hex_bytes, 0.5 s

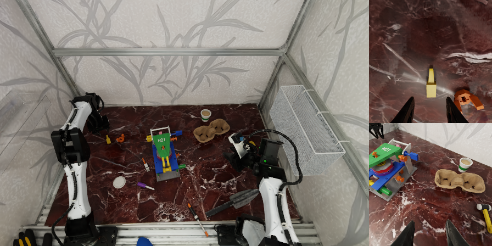R 187 691 405, -55 51 67, 77 -1 64, 42. L -446 831 608, 1 100 3, 89 -2 46, 42. Camera 892, 0 78 63, 100 0 0

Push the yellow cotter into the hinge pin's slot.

8008008008008008008BD80C8007F980980680D8E7
